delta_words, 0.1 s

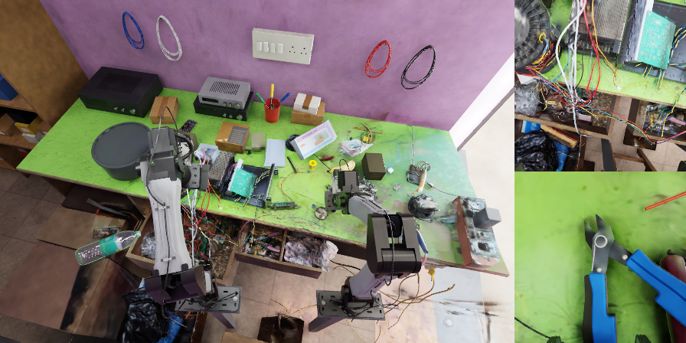R 282 949 512, -1 87 50, 100 0 2, 46. L -210 681 441, 3 89 45, 100 -2 -3, 92. Camera 983, -1 82 57, 100 2 0

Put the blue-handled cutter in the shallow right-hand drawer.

R left 2 down 19 away 8 tipnear 1 open 1 L right 0
